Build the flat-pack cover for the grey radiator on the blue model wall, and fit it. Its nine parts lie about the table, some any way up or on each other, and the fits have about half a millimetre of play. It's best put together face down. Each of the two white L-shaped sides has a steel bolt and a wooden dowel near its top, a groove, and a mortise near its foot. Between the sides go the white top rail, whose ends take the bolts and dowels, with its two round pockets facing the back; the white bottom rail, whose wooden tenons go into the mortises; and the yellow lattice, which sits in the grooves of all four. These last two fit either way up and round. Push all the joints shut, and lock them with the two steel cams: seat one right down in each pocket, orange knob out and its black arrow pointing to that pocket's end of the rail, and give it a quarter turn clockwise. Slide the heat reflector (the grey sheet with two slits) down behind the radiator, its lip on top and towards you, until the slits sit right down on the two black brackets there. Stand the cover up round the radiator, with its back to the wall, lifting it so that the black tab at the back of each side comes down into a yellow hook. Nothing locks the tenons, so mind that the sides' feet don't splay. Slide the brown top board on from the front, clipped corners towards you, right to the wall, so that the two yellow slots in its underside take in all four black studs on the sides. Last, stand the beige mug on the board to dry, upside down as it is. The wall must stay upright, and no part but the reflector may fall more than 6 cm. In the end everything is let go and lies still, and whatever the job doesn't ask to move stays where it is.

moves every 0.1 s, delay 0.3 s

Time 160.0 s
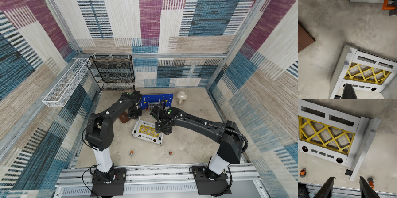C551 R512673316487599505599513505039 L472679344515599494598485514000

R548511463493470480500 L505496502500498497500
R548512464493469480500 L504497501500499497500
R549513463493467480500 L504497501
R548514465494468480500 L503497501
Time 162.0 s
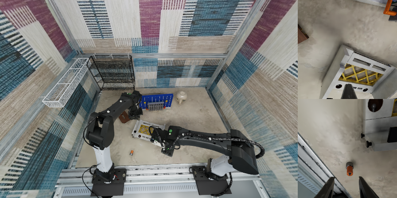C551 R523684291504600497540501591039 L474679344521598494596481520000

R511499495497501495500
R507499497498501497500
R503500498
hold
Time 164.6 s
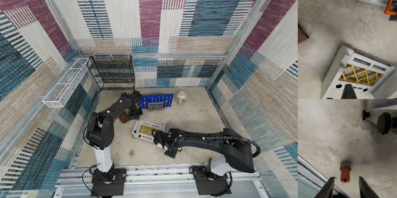C551 R530693290513599494542500591039 L474679344520598494596481520000

R499501500500500500461
R499500500500500500484
R499500500500500500487
R499500500500500500487
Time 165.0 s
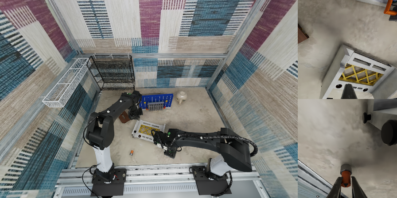C551 R530694290513599494543500590014 L474679344520598494596481520000

R499500500500500500487
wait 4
R500487500 L497503500
R500475500501499500490 L494506501
R495463504502499499490 L492508502500499501500
R492455508504498498490 L491511502
R489457510506498497490 L494511502
R491465510506497494490 L496512502
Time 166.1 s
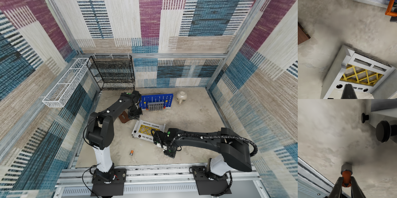C551 R529692290514599494543500590013 L473679344520598494596481521000

R493474511506496491490 L498511502
R492479513507496489490 L500511502
R489479515509496490490 L500510503
R486478516510496491490 L501511503
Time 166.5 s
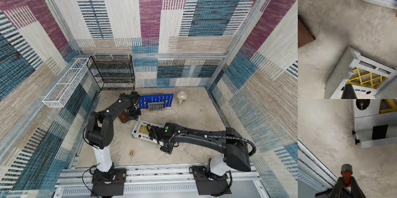C551 R522680295513599500542495591013 L471682344519598493596483523000

R487481515510496491490 L501508503
R489484514510496491490 L501506502
R489487514510496491490 L500506501
R487488515511495491490 L500506502
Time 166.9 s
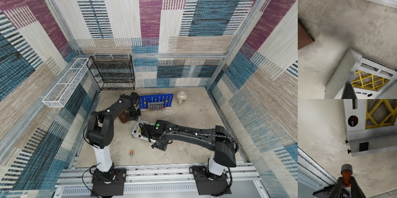C551 R515675300520598508538485591013 L471684345519598493596483523000

R484491516512495491490 L500506502
R483493516513494491490 L500506501
R486498514512495491490 L500506502
R488500513512495492490 L501506501
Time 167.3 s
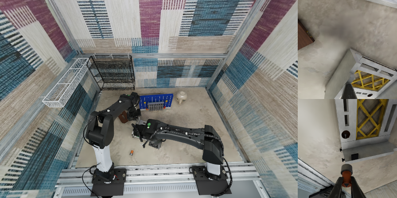C551 R508674304525595517533475591013 L471684345519598493596483522000

R495507510509496493490 L501506502
R500513507508497495490 L500506502
R504516505506498497490 L500506502
R505518503505499498490 L500506502
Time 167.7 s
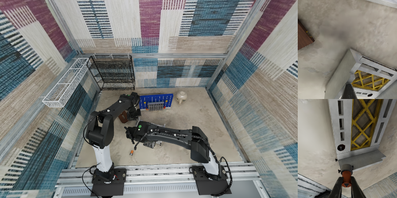C551 R501676308530591527527465590013 L471684345519598493596482522000

R503514503504499499490 L501506502
R502510503504499500490 L500506502
R503508503503499500490 L500506502
R505508503503499499490 L500506502
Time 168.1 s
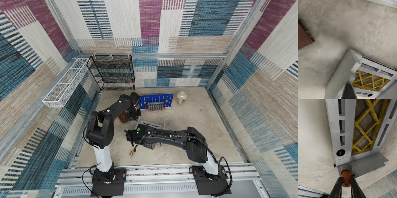C551 R502682308533589530525461589013 L471684345519598493596482522000

R504504503503499500490 L501506502
R504503503503499500490 L500506501
R505502503503499500490 L500506501
R506502503503499500490 L501506501
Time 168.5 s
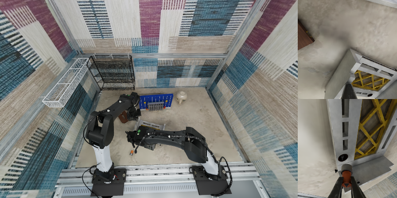C551 R503686308533589530525461589013 L471684345519598493596482522000

R505499503503499500490 L500506502
R504495504503499500490 L500506501
R503492504503499500490 L500506502
R503492504503499500490 L500506502
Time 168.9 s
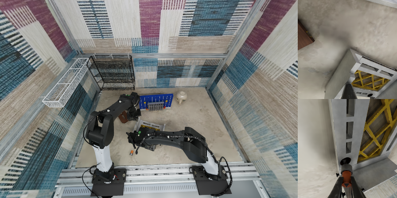C551 R504689308534589530524461589013 L471684345520598493596482522000

R503493503 L501506501
R503492503 L501506502
R503493503 L500506502
R502493502 L500506501
R501493501 L500506501
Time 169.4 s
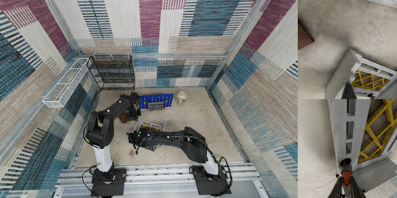C551 R504690308534589531524460588013 L471684345520598493596482522000

R499493501 L501506502
R499495501 L501506502
R500498500 L501506502
L500506502
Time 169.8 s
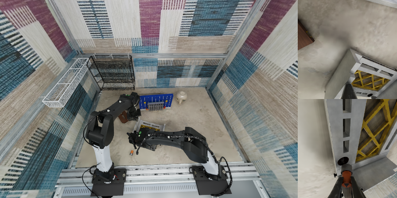C551 R505689309534588532524459588013 L471684345520598493596482522000

L501506502
R497500499 L501506502
R494500499500500501490 L501506501
R491500500 L501506502
R489500500 L501506501
R491501499 L500506502
R495505498 L501506501
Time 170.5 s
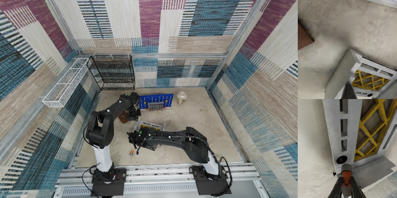C551 R504688309533588533524458588013 L471684345520598493596482522000

R499508497 L501506501
R499509497 L500506502
R499511498 L501506502
R499512500 L501506501
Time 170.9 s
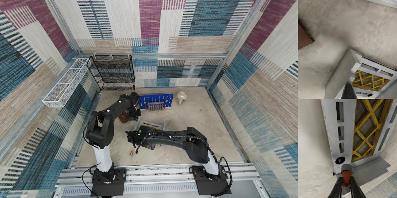C551 R502685310530589534525458587013 L471684345520598493596482522000

R499513500 L500506502
R499514500 L500506501
R499514500 L501506501
R499515500 L501506501
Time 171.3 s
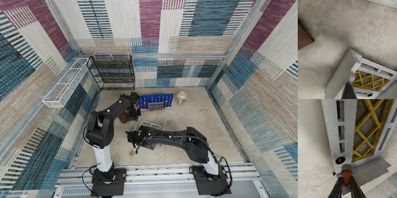C551 R502686310531589534525458587013 L471684345520598493596482522000

R499516500 L501506502
R500517500 L501506502
R501516500 L500506502
R501515499 L501506501
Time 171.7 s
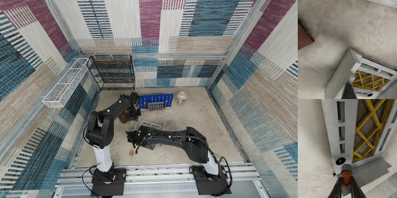C551 R502686310531589534525458587013 L471684345520598493596482522000

R501514498 L501506501
R500515496 L501506501
R500513495 L500506502
R499510495 L501506501
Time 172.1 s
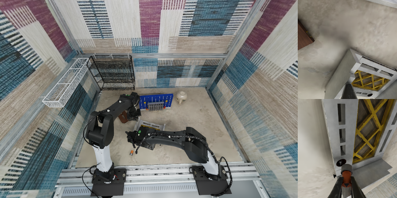C551 R502687310530589534525458587013 L471684345520598493596482522000

R498508494 L501506501
R499509495 L500506501
R499509495 L501506502
R499508495 L501506501
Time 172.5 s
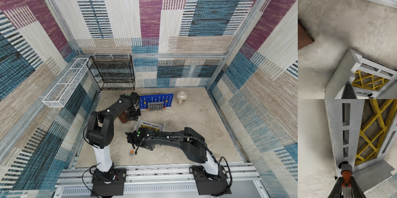C551 R502689309531589534524458588013 L471684345520598493596482522000

R499508495 L501506501
R499508496 L501506501
R499509497 L501506502
R500510498 L501506502
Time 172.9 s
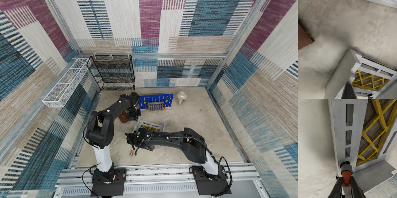C551 R501689309531589534524458588013 L471684345520598493596482522000

R501511499497501501490 L500506501
R501510500495501502490 L501506501
R502510500492501503490 L501506501
R500508499489501506490 L501506502
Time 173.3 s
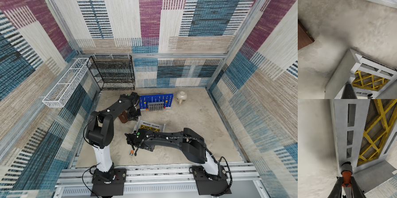C551 R501689308531589534524458588013 L471684345520598493596482522000

R498506499488501507490 L501506501
R497503498487500508490 L501506501
R497504498487500508490 L501506501
R498504498487500508490 L501506502
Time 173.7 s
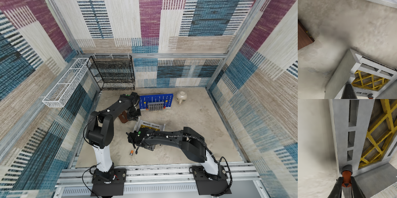C551 R502691309530591529525463590013 L471684345520598493596482522000

R498504498487500508490 L501506501
R498505498487500508490 L501506501
R498505498487500508490 L501506502
R498505498488500508490 L500506501
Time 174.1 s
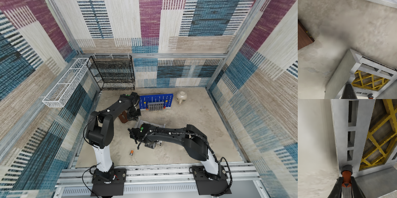C551 R502691309526595520526474593013 L471684345520598493596482522000

R498506498488500508490 L501506501
R498506498488500508490 L501506501
R498506499487500508490 L501506501
R498507499487500508490 L501506502
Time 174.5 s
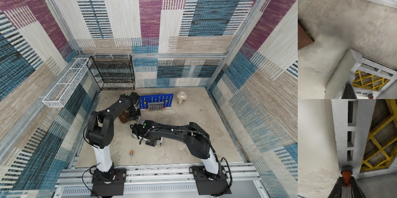C551 R503691310521597511528483595013 L471684345520598493596482522000

R498507499489500507490 L500506502
R498507499492499505490 L501506502
R497505498495499504490 L501506501
R497504498496499503490 L501506501
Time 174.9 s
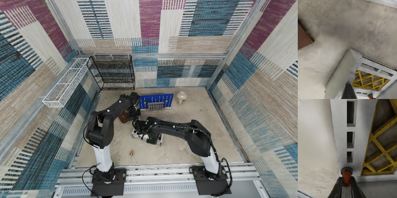C551 R503692310516599501529494595013 L471684345520598493596482522000

R497503498497500503490 L501506502
R498503499497500502490 L501506502
R497503498497500502490 L501506501
R498503498497500502490 L501506501
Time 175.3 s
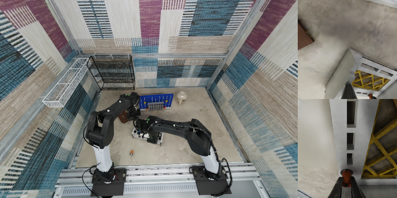C551 R503693310514599499528497596013 L471684345520598493596482522000

R498503498498500502490 L501506502
R498502499 L501506501
R498502499 L501506501
R498502499 L501506502
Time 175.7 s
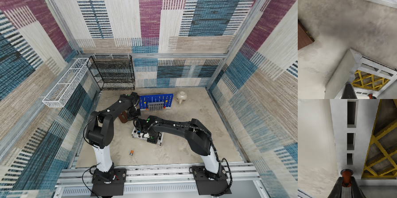C551 R503693311513599497528499596013 L471684345520598493596482522000

R498502499 L501506502
R499501499499510501490 L501506501
R500501500499520500490 L501506501
R500501500499530501490 L501506501
R499502499499536500490 L501506501
R499502499499539500490 L501506501
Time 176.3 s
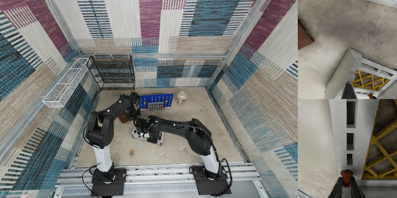C551 R503693311512599496533500594013 L471684345520598493596482522000

R499502499500541500490 L501506502
R499502499500542500490 L501506501
R499502499500543499490 L501506501
R499502499500543499490 L501506502
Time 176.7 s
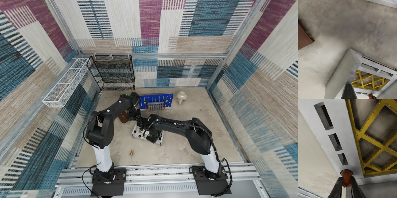C551 R503693311510599492558501581013 L471684345520598493596482522000

R499502499500544500490 L501506501
R499502499500544500490 L501506501
R499502500500543500490 L501506501
R498502500500543500490 L501506501
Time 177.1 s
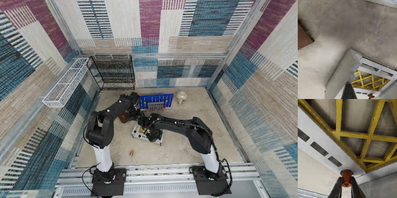C551 R503693310506599488587501549013 L471684345520598493596482522000

R498502500500543500490 L501506501
R498502500500543499490 L501506502
R498502501500543500490 L501506501
R498502501500541500490 L501506501
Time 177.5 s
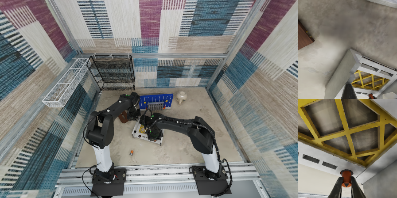C551 R503693310501599486599501516013 L471684345520598493596482522000

R499502500500540500490 L500506502
R498502501501529499490 L501506502
R498502501501519499490 L501506501
R499502501501510499490 L501506501
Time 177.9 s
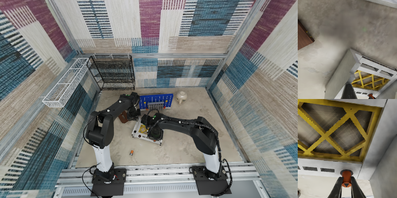C551 R503693310495599487596501473013 L471684345520598493596482522000

R500502500501506499490 L501506501
R500502500501504500490 L501506502
L501506501
L501506501
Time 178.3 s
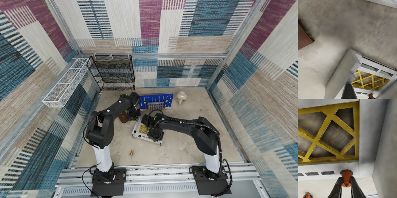C551 R503693310494599487592500460013 L471684345520598493596482522000

L501506501
L501506501
R500501500500500500514 L500503501
R500500500500500500510 L500501500500500500500
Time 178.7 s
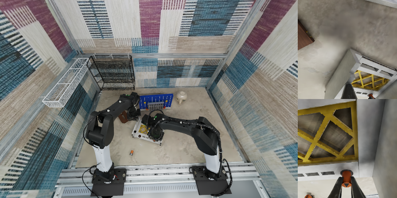C551 R503693310494599488591500459013 L471684345520598493596482522000

R501491500500500500508 L500491499
R503482499 L500481500
R504467500 L502474493501502501514
R505453502501499500500 L504470487501504501508
R514450510503496502500 L505478477501506502508
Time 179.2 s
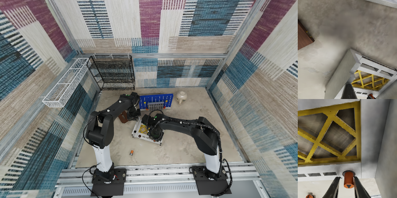C551 R502694310493599488591501459023 L471683345519598493596483522000

R525452517506494504500 L506480473502508502500
R528463518506493504500 L506483476503507501500
R527473516506492503500 L504488475503507502505
R524482512505490501500 L503491475503507502505
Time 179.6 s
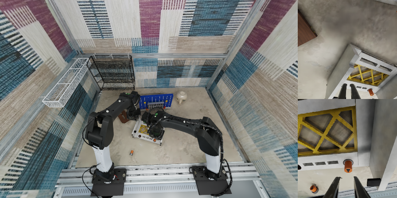C551 R504685312492599488591502459023 L471679342518598492597484521008

R527484512506489501500 L503493471504509502509
R530482514507489502500 L504493471505510502507
R531479515509489502500 L503493472506510501509
R529478516510489503500 L503495474506510501506
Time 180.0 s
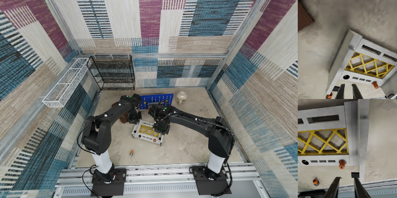C551 R511679317489599492593507463023 L472679334514599490598487514015

R526481513510489502500 L502496476506510501508
R526484511509489501500 L501497478506509501505
R527484512510489501500 L500498477506509501507
R529483513510489502500 L499499475507510501505
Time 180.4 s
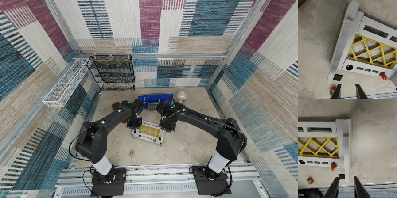C551 R521675321487599496595511470023 L472679324511599490599490505025

R529483513511489501500 L498501475507510501500
R528483512511489501500 L497501476506510501500
R525485510511488500500 L497502480506509501500
R525486509511489500500 L497503481506509501500
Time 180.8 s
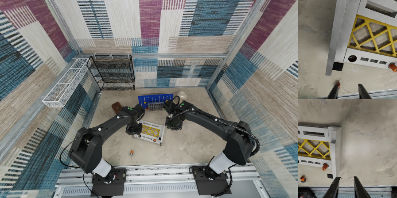C551 R530672323486599500597513478023 L471681315507599491600493496033

R527486509511489500500 L495504479506509501500
R529486509512489499500 L494505478506510501500
R529486508512489499500 L493506478506510501500
R528487507512488498500 L493507479506510500500
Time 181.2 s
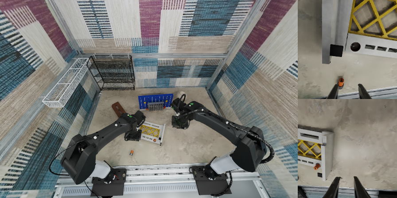C551 R539670325485599505598515486023 L469683306504600493599495487033

R526488506512489498500 L491510478506510501500
R524489506512489497500 L489512477506511501500
R525490505512489497500 L493507486506509500500
R527490505512489496500 L498502496505505499500
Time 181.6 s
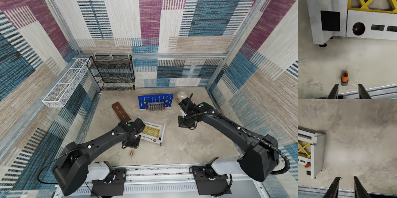C551 R549667325485598512599515496023 L465687297500600495597499477033

R529490504512489496500 L503498504505503498500
R528490503512489495500 L503498504504502499500
R526491503512488494500 L503498502503502499500
R523492503511489494500 L502498501503502499500
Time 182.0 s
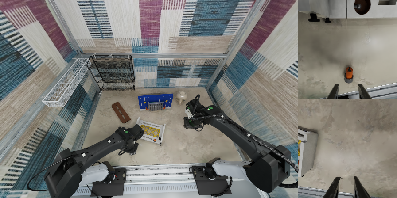C551 R557667324487598518599513503023 L463689292499600497596500472033

R516493504510491495500 L502498501
R513493504509492496500
R511493504508493496500
R512493505508495497500
